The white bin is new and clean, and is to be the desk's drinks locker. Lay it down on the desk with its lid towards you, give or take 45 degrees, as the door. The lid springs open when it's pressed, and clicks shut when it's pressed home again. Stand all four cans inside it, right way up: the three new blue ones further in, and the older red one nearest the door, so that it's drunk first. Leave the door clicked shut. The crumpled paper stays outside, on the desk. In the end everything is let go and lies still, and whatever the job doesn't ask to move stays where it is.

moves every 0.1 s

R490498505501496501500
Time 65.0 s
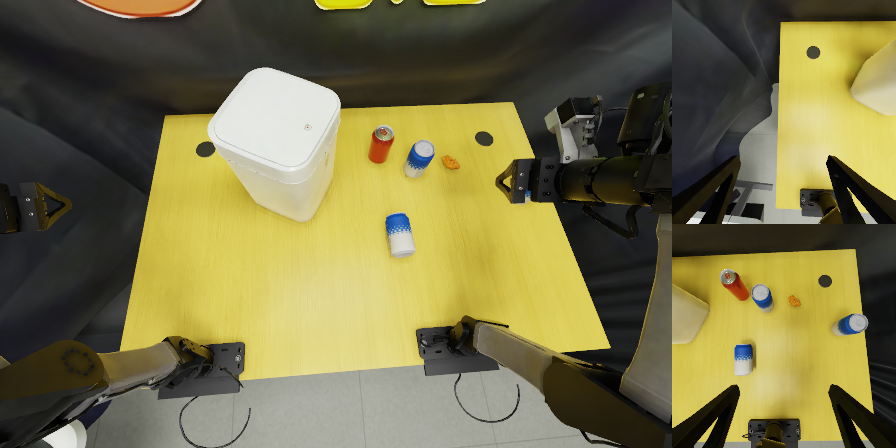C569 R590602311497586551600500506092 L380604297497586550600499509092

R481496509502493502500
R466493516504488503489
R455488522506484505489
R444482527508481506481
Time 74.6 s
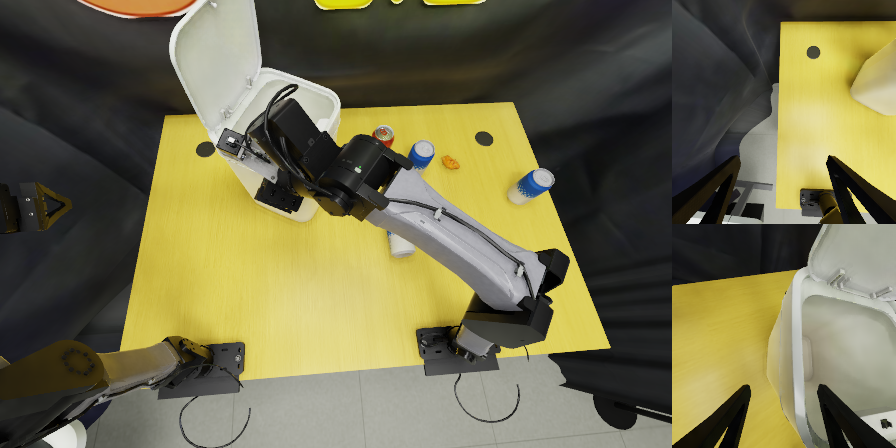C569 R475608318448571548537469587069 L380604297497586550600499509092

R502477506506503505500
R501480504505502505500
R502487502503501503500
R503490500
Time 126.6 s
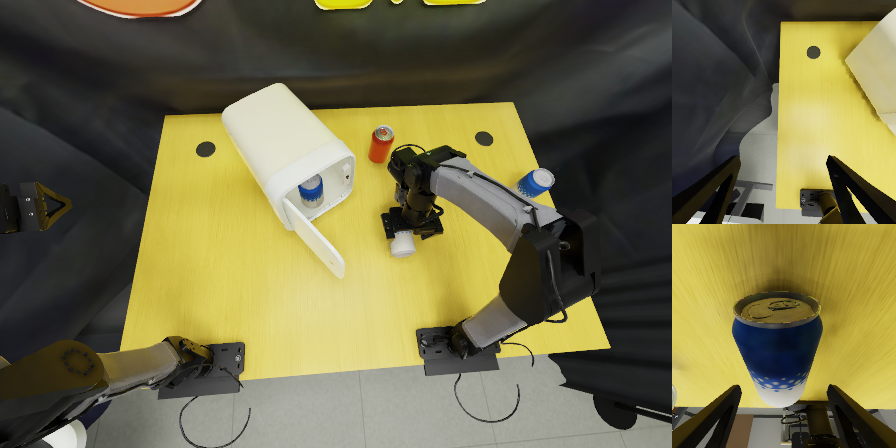C569 R552664303503597476599499512088 L380604297496586550600499509092

R495513506503501501500
R495512505503501501500
R495514503
R496514502
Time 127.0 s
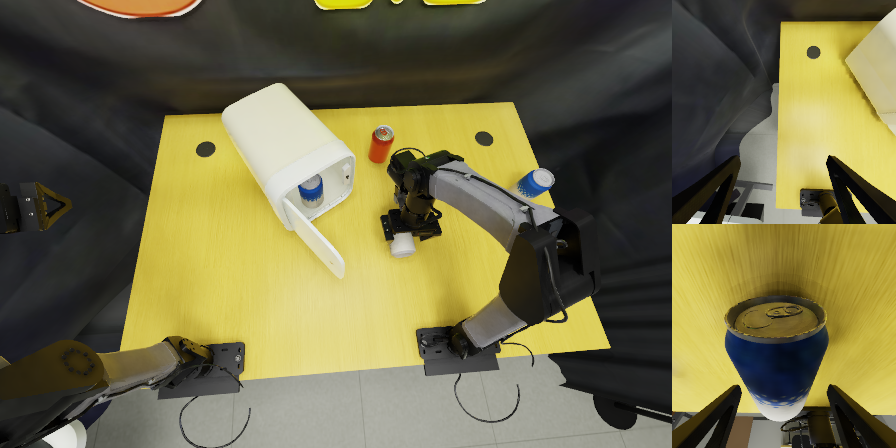C569 R552666303503597477599500512088 L380604297496586550600499509092

R495514503
R495513504
R495510504
R496508504
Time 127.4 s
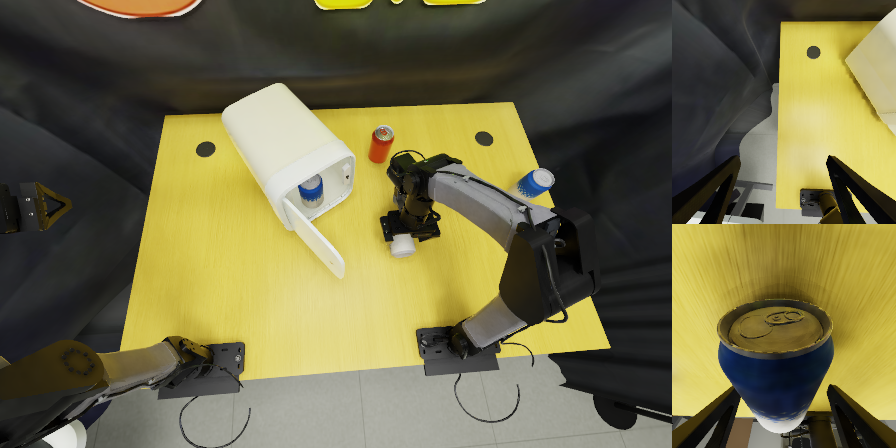C569 R552668303502598479599500512088 L380604297496586550600499509092

R496508503
R496507502
R496507502
R497506502
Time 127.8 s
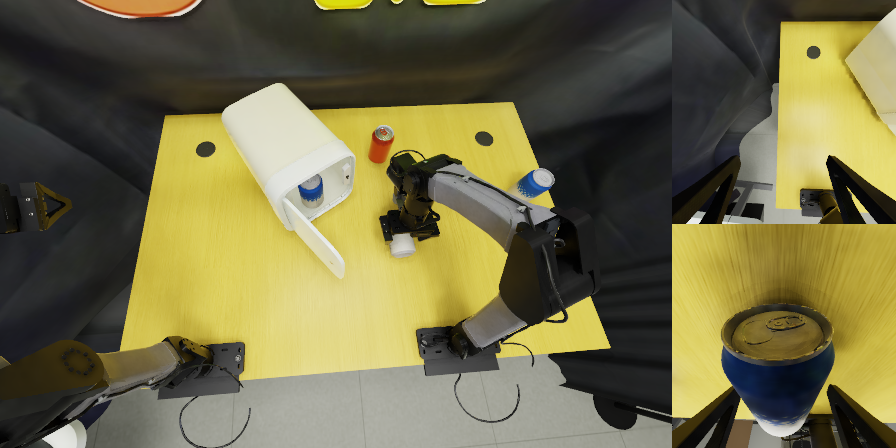C569 R552669304502598480599500512088 L380604297496586550600499509092

R498506500
R499505499
R499505498
R499504498
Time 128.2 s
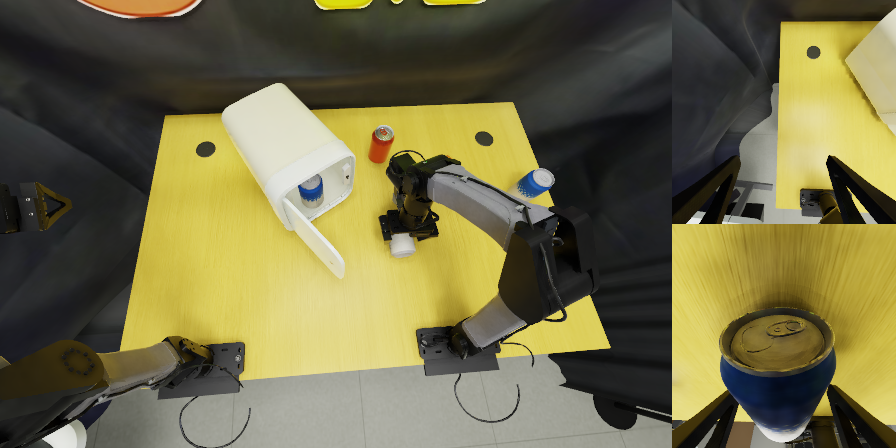C569 R551669304502598480599500510088 L380604297496586550600499509092

R499503499
hold
hold
hold
hold
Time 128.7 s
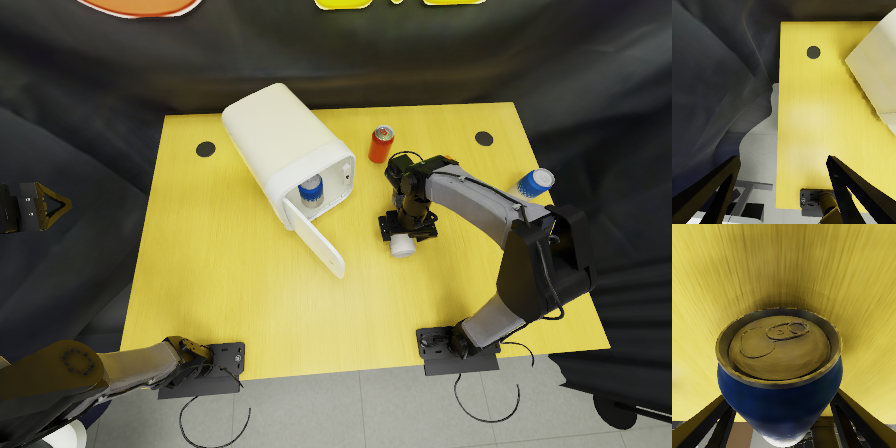C569 R551670304502598479599500511088 L380604297496586550600499509092

R500499500500499500461
R500499500500499500461
R500499500500499500481
R500499500500499500486
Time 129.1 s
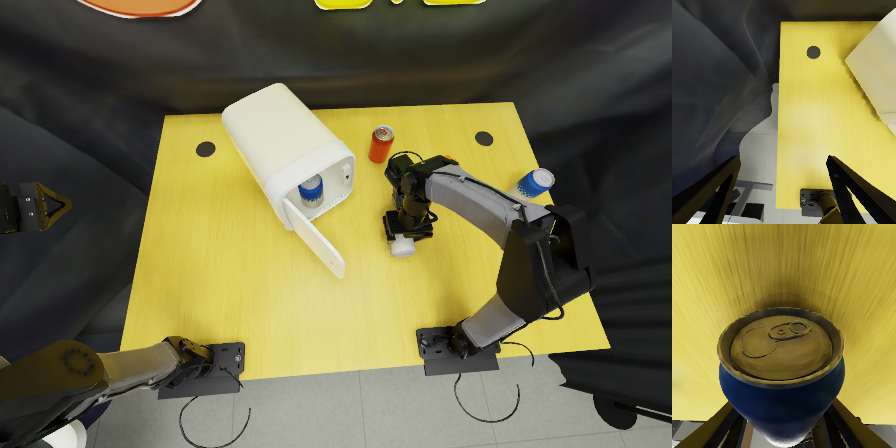C569 R551670304502598479599500511065 L380604297496586550600499509092

R500499500500499500486
R500499500500499500486
R500488500
R500477499
R494461507507498502490
R489447515515496504490
R481448523526494508490
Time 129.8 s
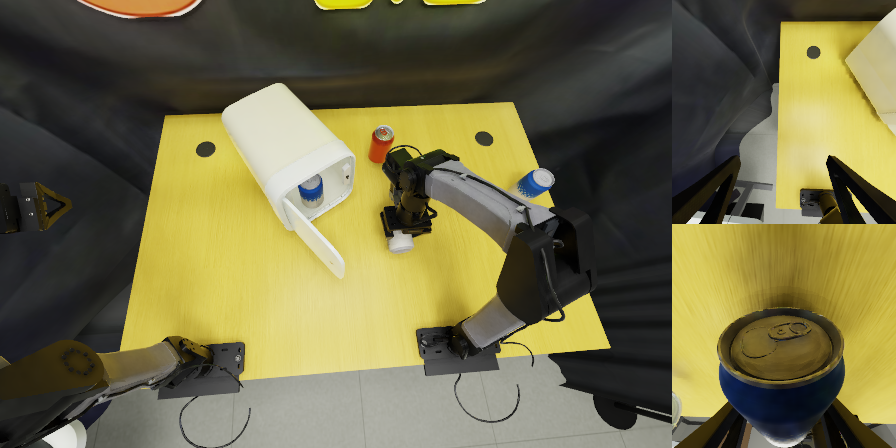C569 R548665306501599484599502513065 L380604297496586550600499509092

R477450527535493511490
R475460530540493513490
R473471533541493514490
R472476535540493514490
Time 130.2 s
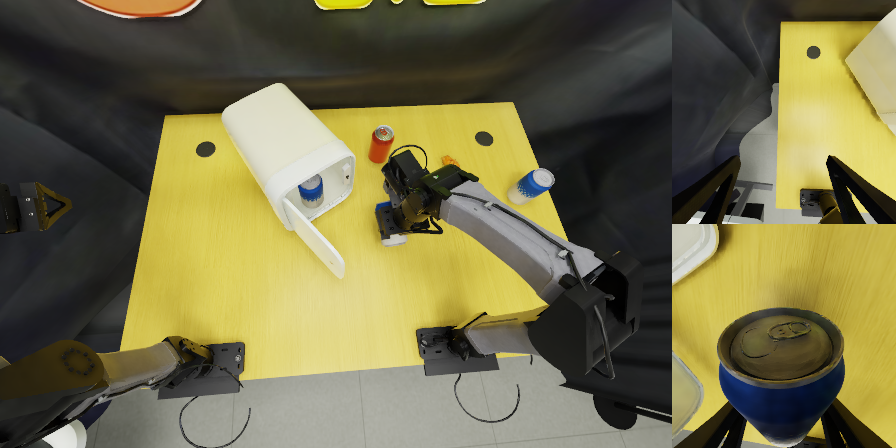C569 R542659307491599510597507523065 L380604297496586550600499509092

R469474540541494515490
R466467543543494516490
R464460544545494517490
R463455544545494518490
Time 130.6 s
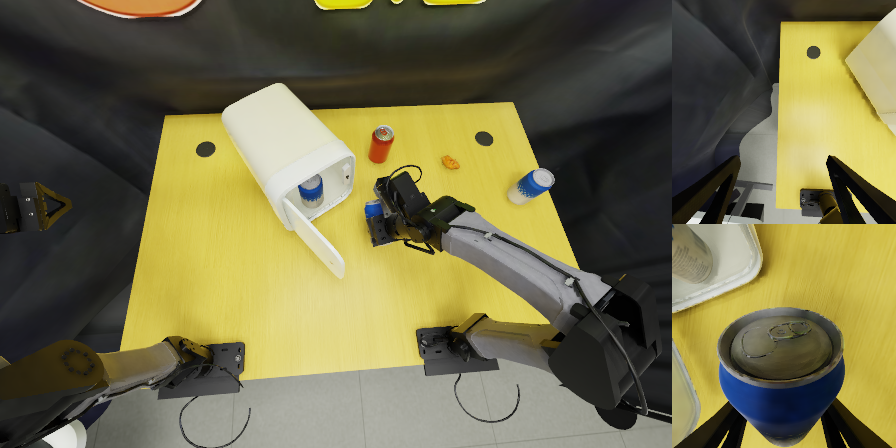C569 R535661310481593532594508533065 L380604297496586550600499509092

R463451544545495519490
R463448543544496519490
R462445542544497519490
R463441540544497520490
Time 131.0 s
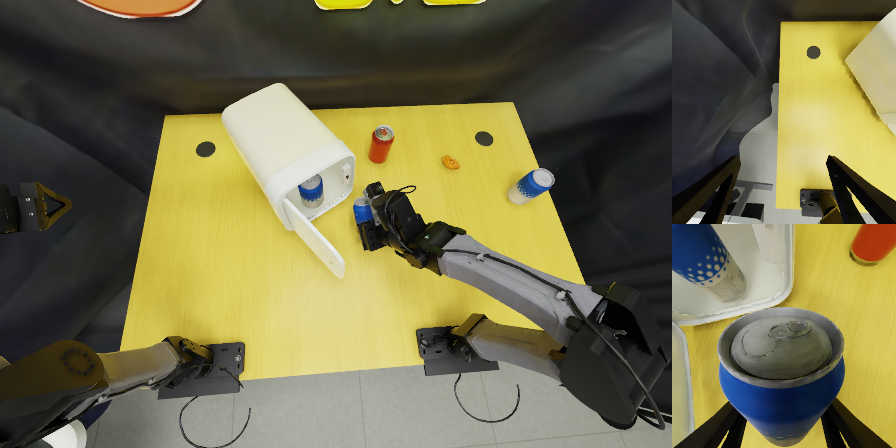C569 R528663313471581550591507542065 L380604297496586550600499509092

R464437539543498521490
R466433538542498522490
R466430537542499522490
R468430534541499522490
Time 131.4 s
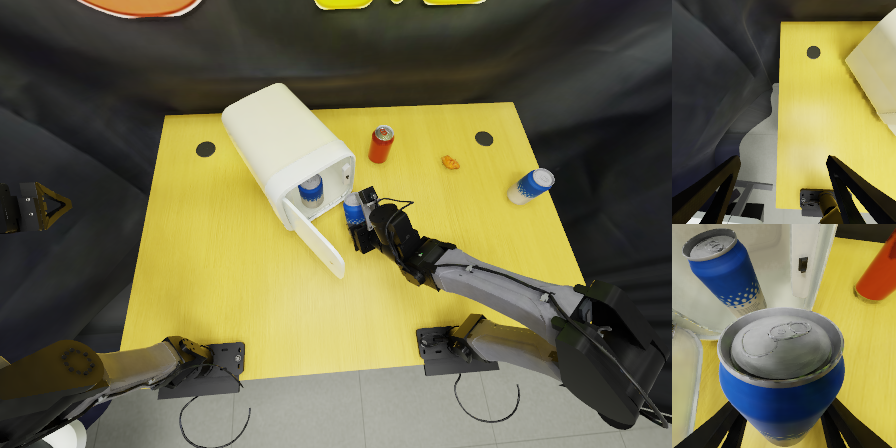C569 R521661315461566564587505549065 L380604297496586550600499509092

R470433530540499522490
R473436527538499521490
R475436523537499521490
R475435520536499522490
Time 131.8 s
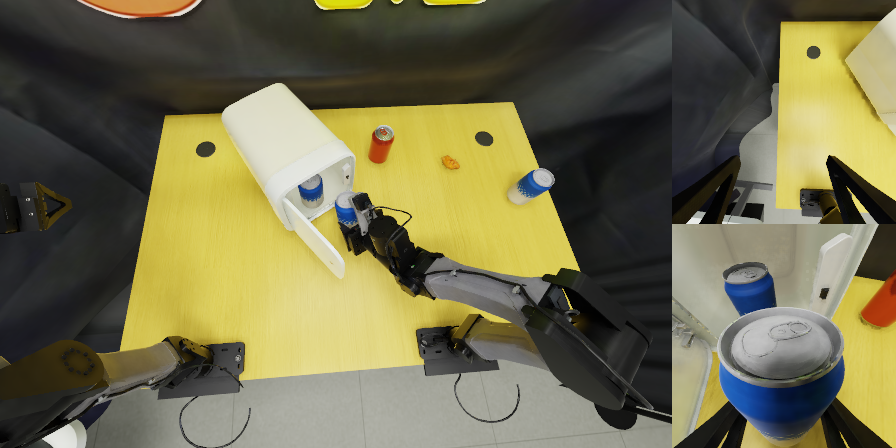C569 R515661317453551572584501554065 L380604297496586550600499509092

R474433517536498523490
R474441514531496521490
R474449511528495519490
R476460509522495515490
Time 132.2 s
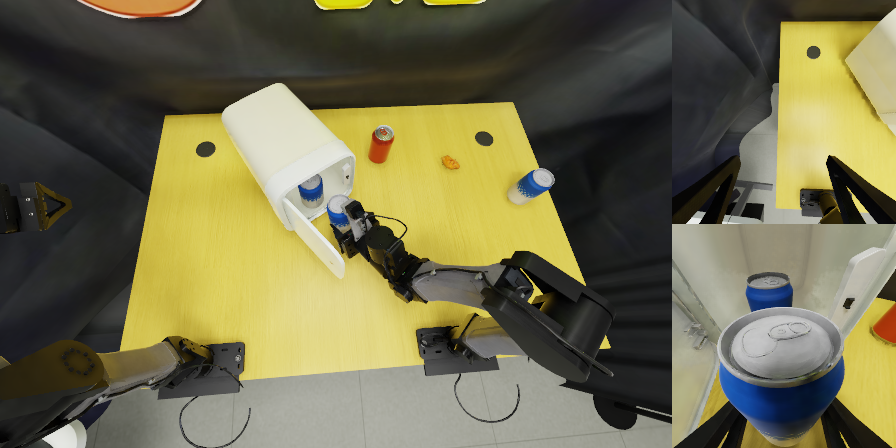C569 R510664317447541574581498559065 L380604297496586550600499509092

R476469507517494512490
R481462508516495513490
R484454510516497515490
R486450511516499515490
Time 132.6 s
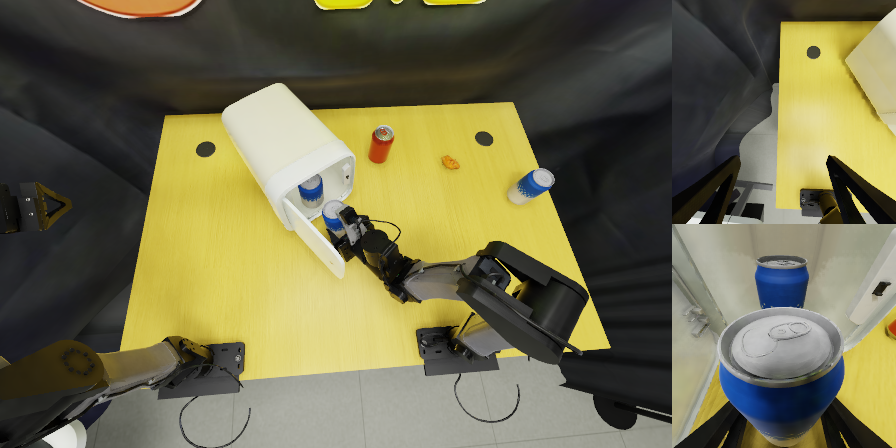C569 R508668316445542572578495562065 L380604297496586550600499509092

R487450512515499515490
R488450512515499515490
R488450512515499515490
R488451512515500515490
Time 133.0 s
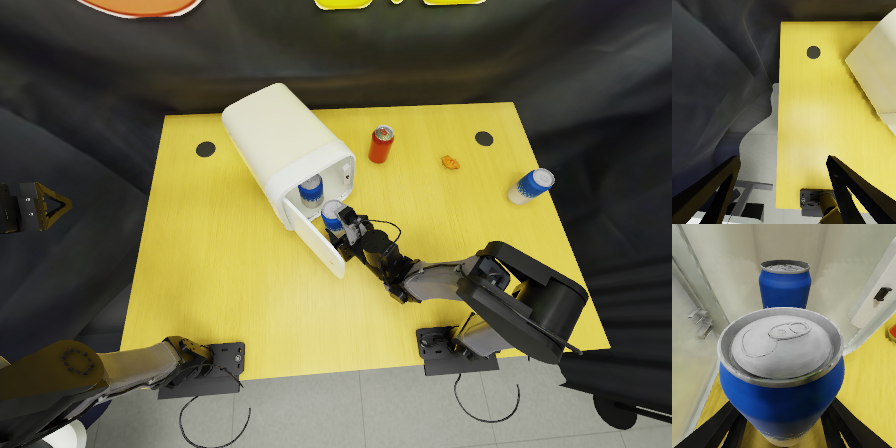C569 R507666316444540572577495563065 L380604297496586550600499509092

R490454512514501514490
R491457511512501513490
R492463509510501512490
R493467507509500510490
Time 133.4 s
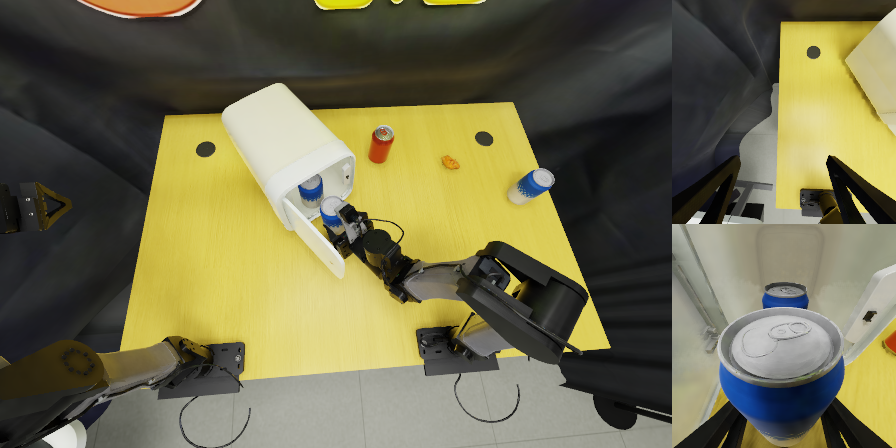C569 R506662317442533574578496563065 L380604297496586550600499509092

R494471506508500509490
R496477505506500507490
R498484504504501505490
R499492502
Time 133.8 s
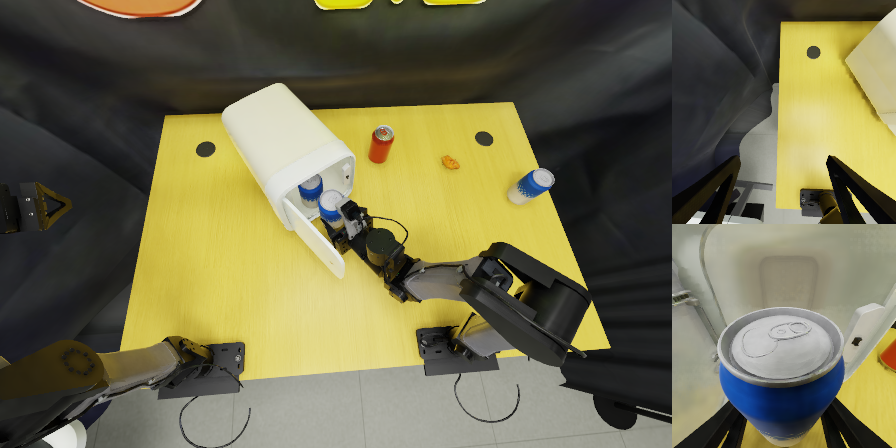C569 R504656319440524576578497563065 L380604297496586550600499509092

hold
R501503500
R502504500
R501504499
R501503500
R501504500
R501503500
R501503500
R501503500
R501503500
R496507507
R491511515500500500490
R486514521
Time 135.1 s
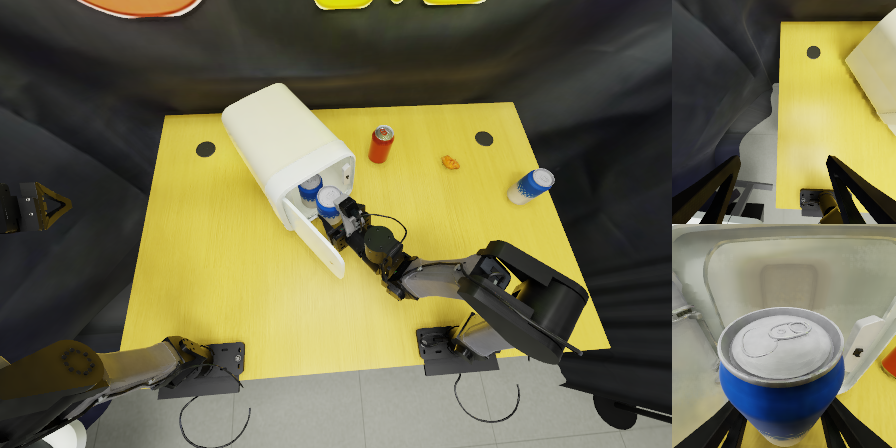C569 R502654321439521576578498563065 L380604297496586550600499509092

R484521523
R486519523
R486514524
R485511524
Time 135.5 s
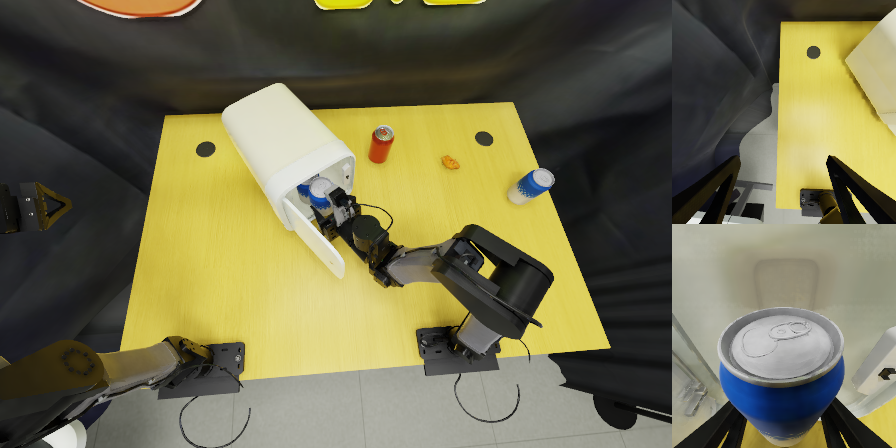C569 R497656328441521578579498561065 L380604297496586550600499509092

R484512523499499499490
R484517522498499497490
R485521521497499496490
R491523515496499495490
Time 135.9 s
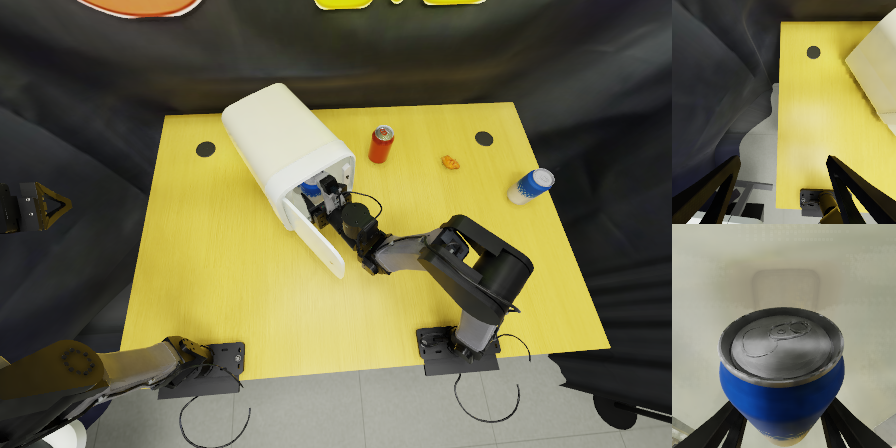C569 R491654335441517579580499560065 L380604297496586550600499509092

R495529511496499495490
R496533509496498495490
R497533507496498495490
R499531505496498495490
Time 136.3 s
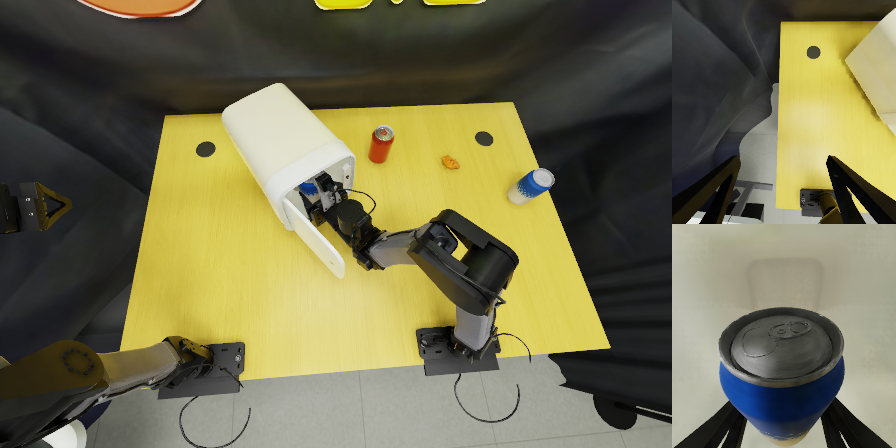C569 R490658338441519579580498560065 L380604297496586550600499509092

R500526503497498496490
R500525502498498497490
R500524502498498497490
R500523502499498498490
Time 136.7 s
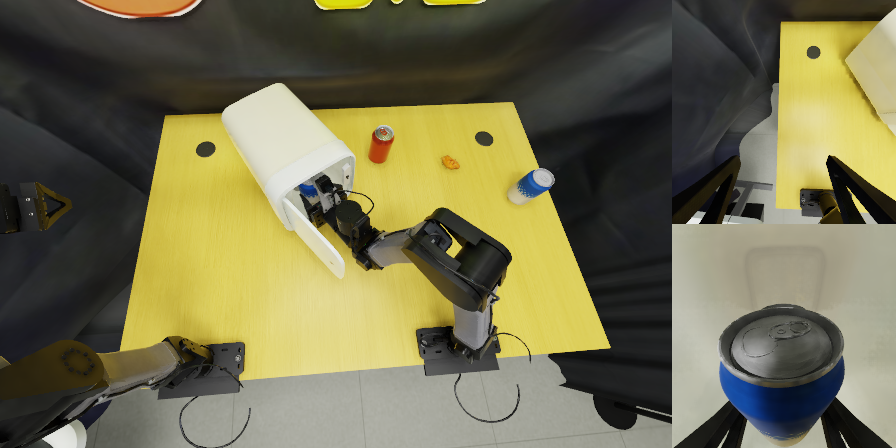C569 R490662338442522578580498560065 L380604297496586550600499509092

R500521502
R500520502
R500519502
R500516502
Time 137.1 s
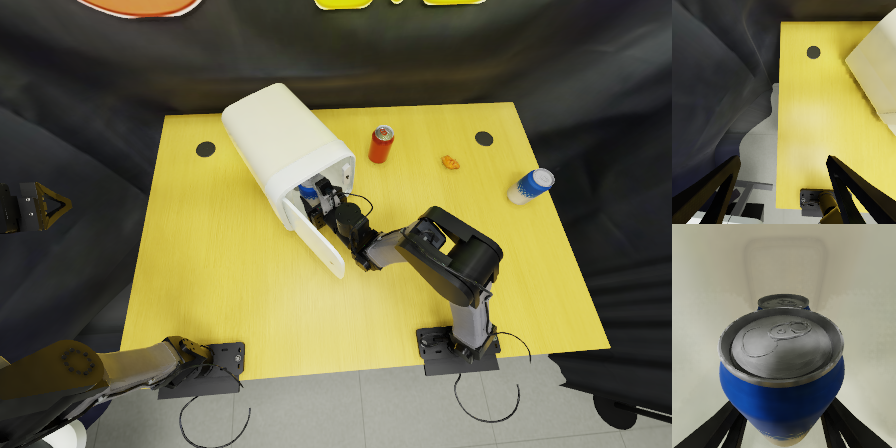C569 R490665338441522578580498560065 L380604297496586550600499509092

R500513502
R500511502
R500512502
R500513502
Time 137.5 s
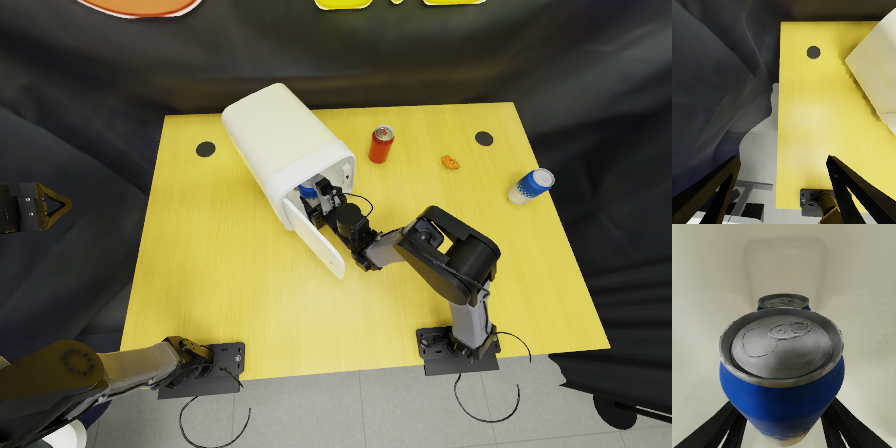C569 R490666338441521578580498561065 L380604297496586550600499509092

R500512501
R500507500
R501507499
R501507499498500498490
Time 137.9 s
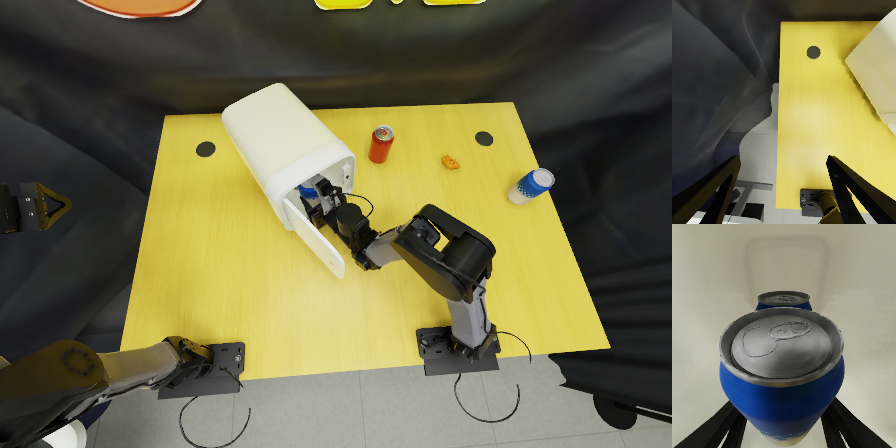C569 R490666339440520578579498561066 L380604297496586550600499509092

R501507499498500498490
R501507499498500498490
R501507499498500498490
R501507499498500498490
R501507499498500498490
R501507499
R501507499
R501507499
R501506499
R502507499
R501506499
R502506499
R501506499
R501506499
R501506499
R502506499
R502506499498500498516
R502505499498500498516
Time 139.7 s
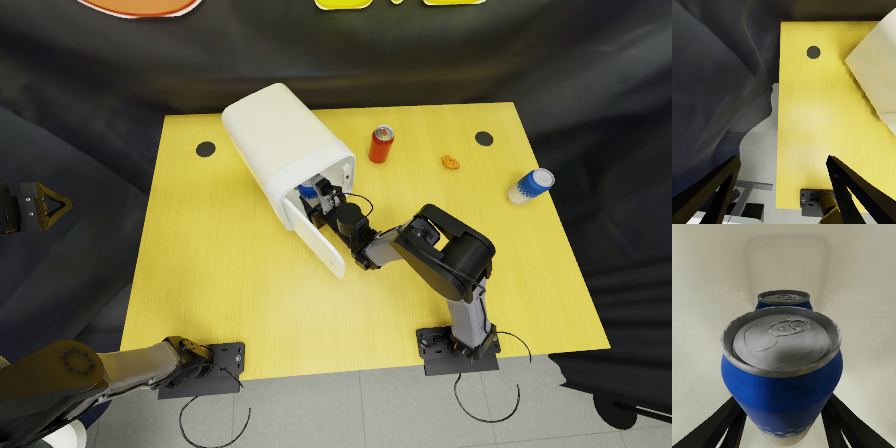C569 R490667339440521577579498562074 L380604297496586550600499509092

R501504499499500498512
hold
R501491496500500500500
R503486494499500499500
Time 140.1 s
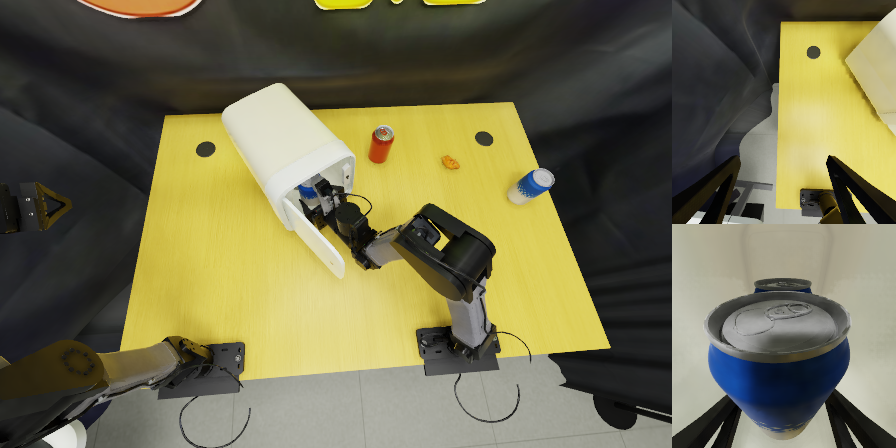C569 R490669339441525577579497562080 L380604297496586550600499509092

R509476486
R513462480
R518459473501499502500
R520463470
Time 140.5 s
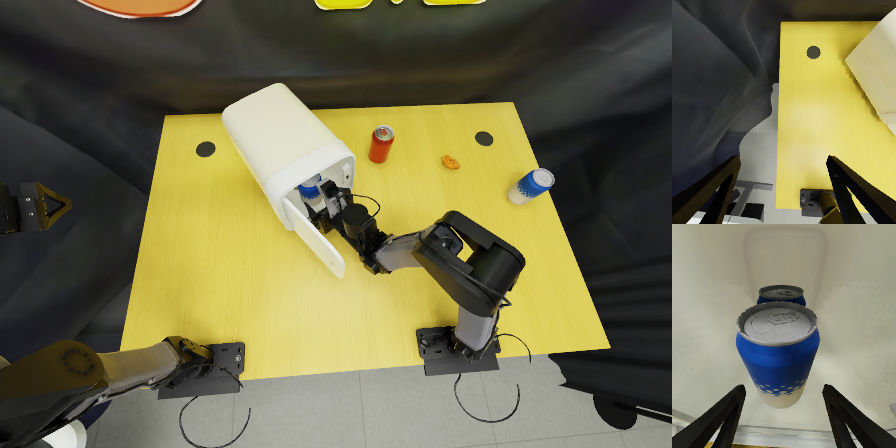C569 R495663333441528576579497562080 L380604297496586550600499509092

R526475465498499500500
R529481462496499498500
R540478469497502499500
R549475478498506500500
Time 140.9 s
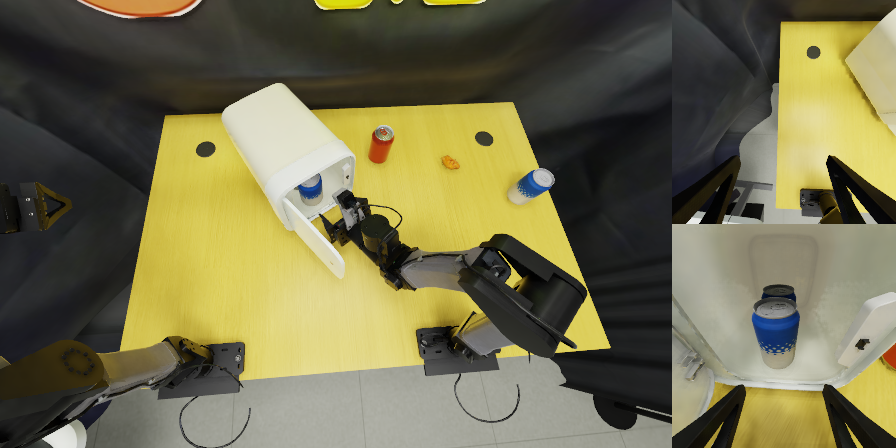C569 R506659323443533575578496562080 L380604297496586550600499509092

R561479490499511502500
R570483501500515503500
R574489504501517503500
R573491502502518503500
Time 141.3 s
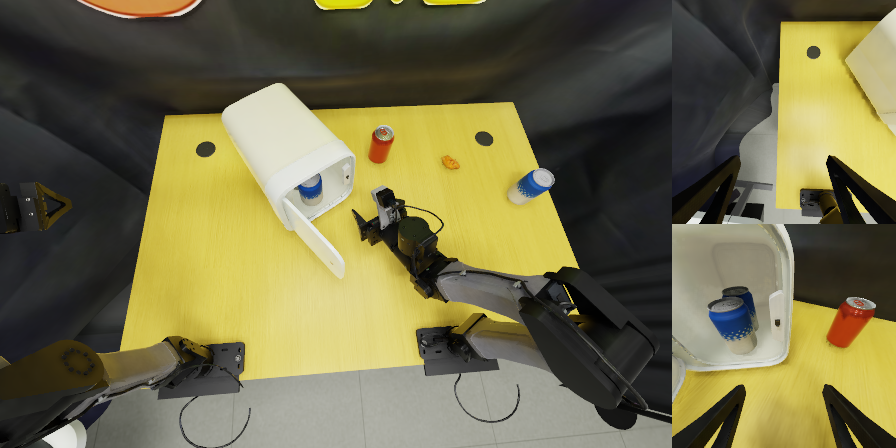C569 R530655324456533584588496547080 L380604297496586550600499509092

R571491501503518503500
R571491501503519504500
R571491501504520503505
R570492500504520503505
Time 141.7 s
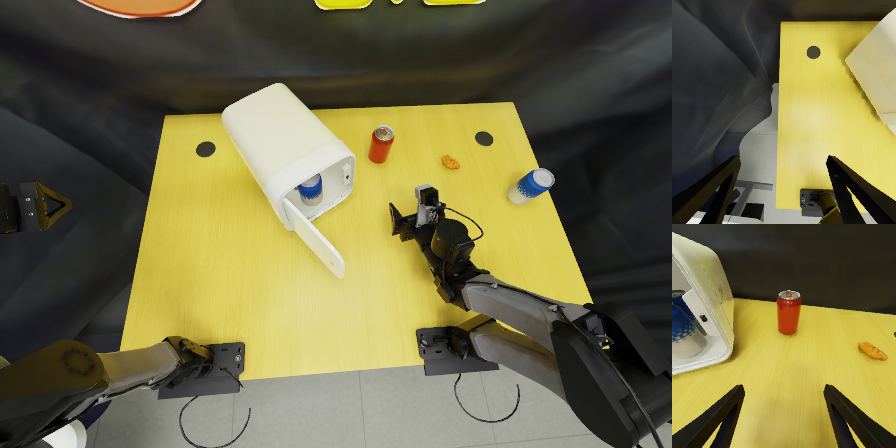C569 R555654326477531592597497525083 L380604297496586550600499509092

R569492498504520502505
R569491498504520502500
R569491496503520501500
R568492494502520500500
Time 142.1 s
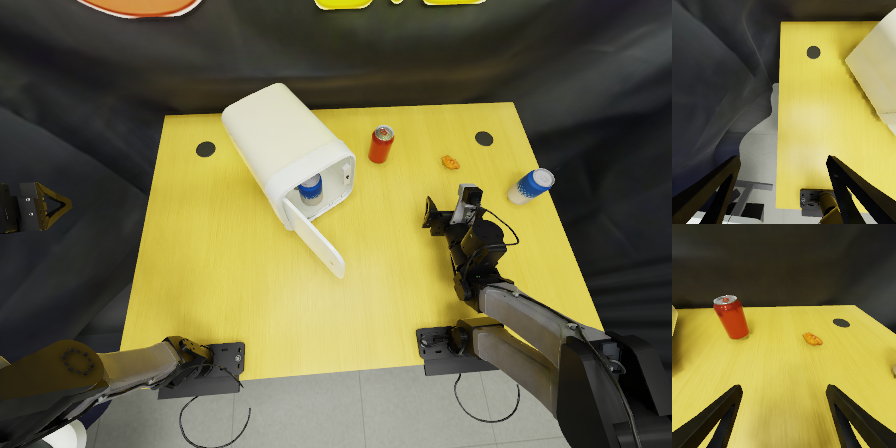C569 R580652326503529596600498498086 L380604297496586550600499509092

R567494492500520500500
R566495492499520500500
R566493493499519501500
R566486496500519500500
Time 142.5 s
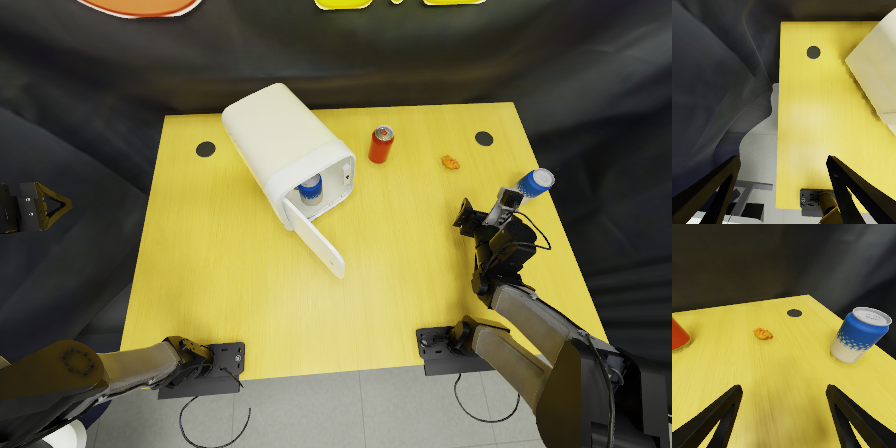C569 R604653323527533590596498472086 L380604297496586550600499509092

R568482499502518500500
R568486500502517500500
R559496502501514500500
R549501505502511499500
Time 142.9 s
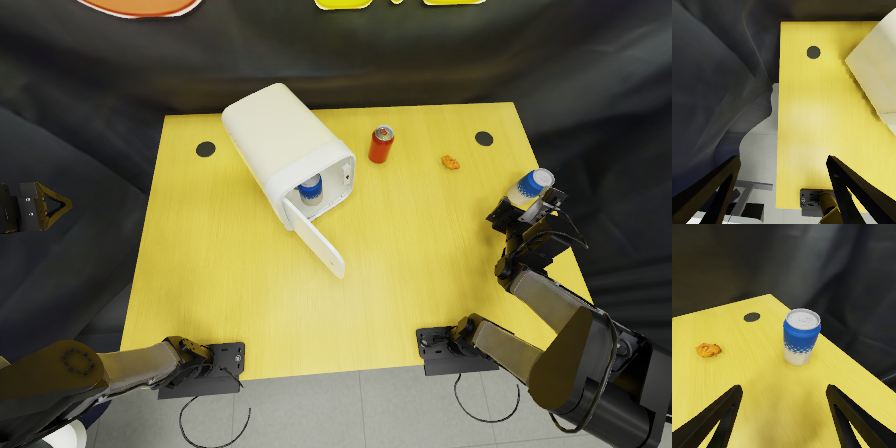C569 R627654321545538581588498452086 L380604297496586550600499509092

R530504508503505498500
R520503510504502497500
R510491511507500496500
R506481511508500495500
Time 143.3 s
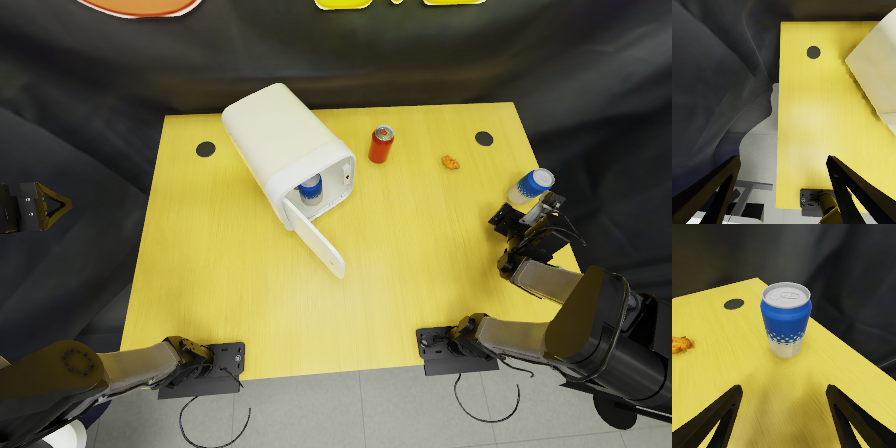C569 R632663322547544577586498449086 L380604297496586550600499509092

R505474510509500494500
R505475509509500495500
R504477507508500495500
R503479507508500495500
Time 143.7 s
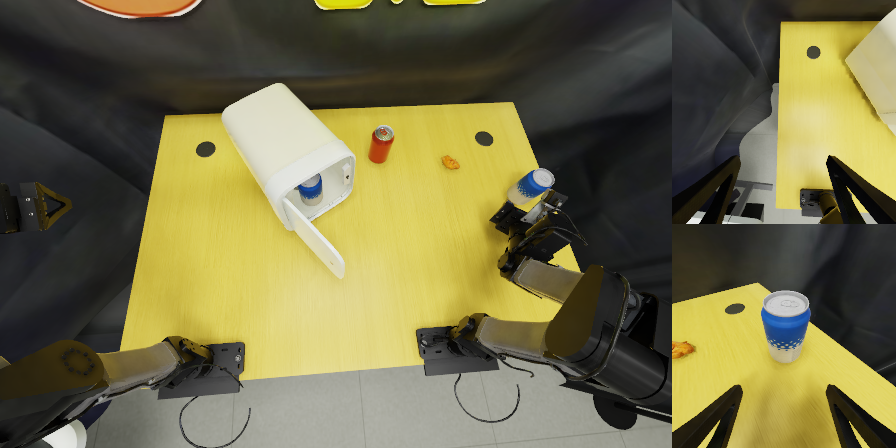C569 R632661323548541578586498449086 L380604297496586550600499509092

R503481506507500496500
R502485505505500497500
R501490503503500498500
R500494501
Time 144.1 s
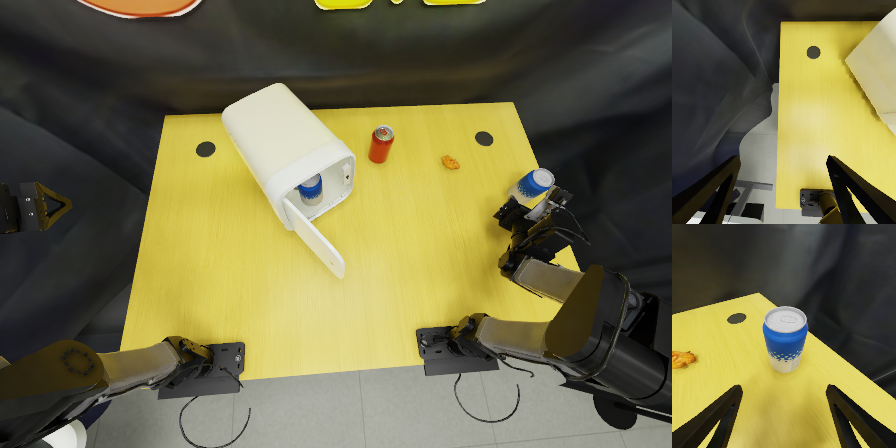C569 R633657324549536579586498448086 L380604297496586550600499509092

R499497500
R499497499
hold
hold
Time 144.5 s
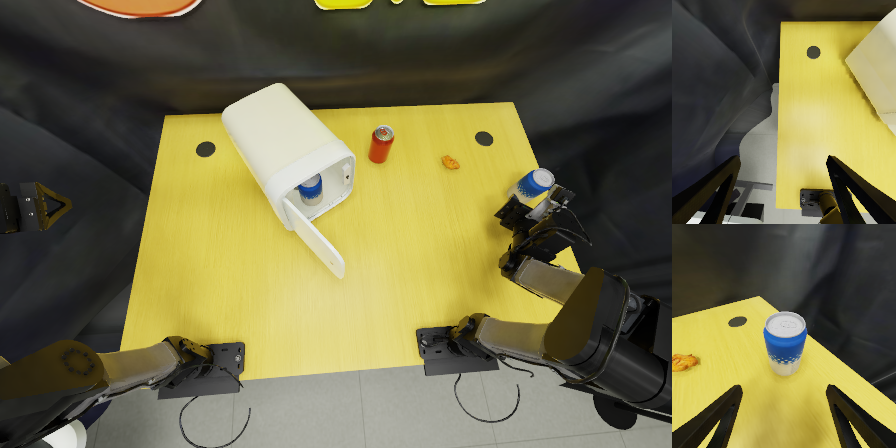C569 R634656324549534580586498448086 L380604297496586550600499509092

R500503499
R500504499
R500504499
R499504499
R499504499
R499504499
R499504499
R499504499
R500504499
R499504499
R499504499
R506512509501500500500
R512521519503500499500
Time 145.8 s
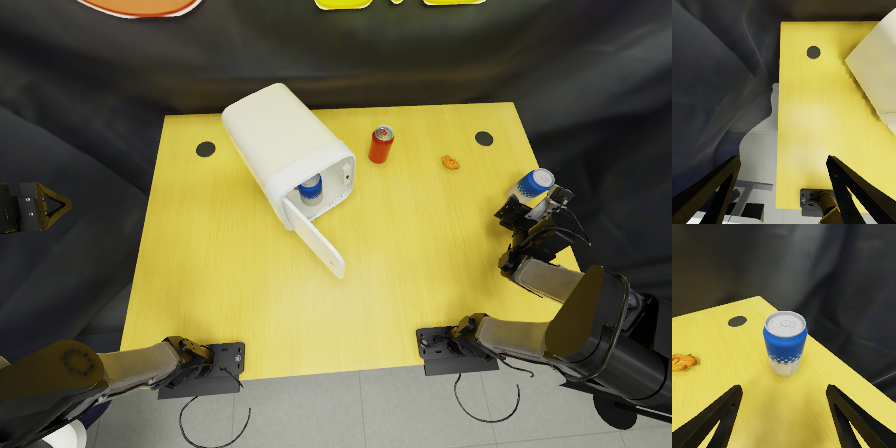C569 R634659325549536580586498448086 L380604297496586550600499509092

R518525528506500497500
R520512532510500495500
R517491527513500493500
R516483525513500492500
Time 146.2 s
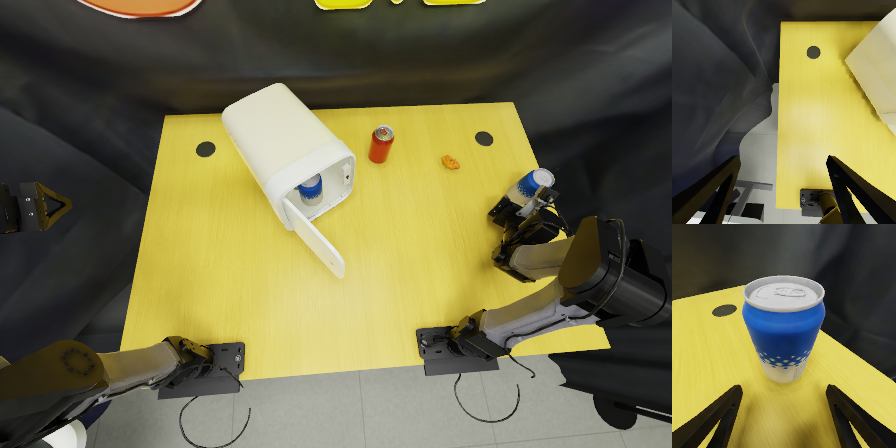C569 R639669331549535579585498448086 L380604297496586550600499509092

R514486522512499493500
R512495521509499495500
R508498515506499497500
R506497513506499497500
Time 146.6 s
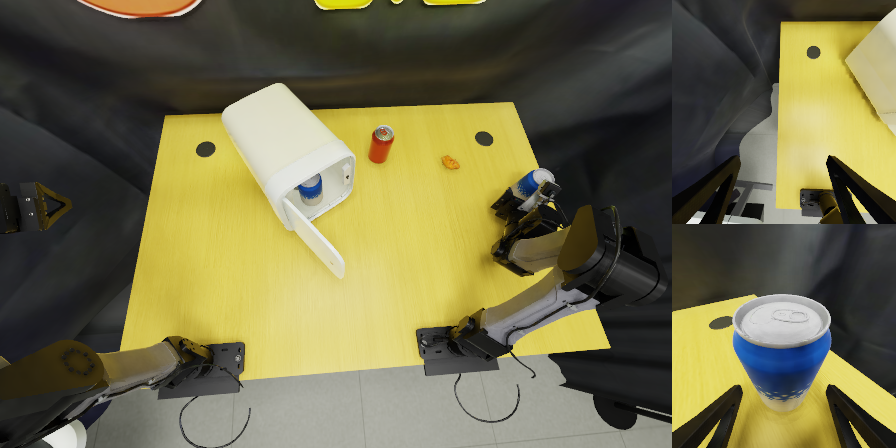C569 R642668337551529581585498448086 L380604297496586550600499509092

R506496512506499497500
R505499512505499498500
R505500511504499498500
R505499511504499498500
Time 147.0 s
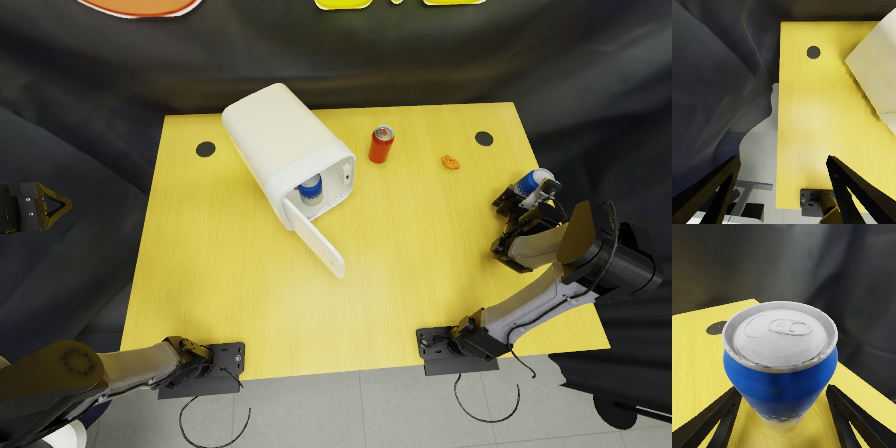C569 R644668339551526582585498448086 L380604297496586550600499509092

R505500511504499498500
R503501509503499499500
R501500506503499499500
R500499504
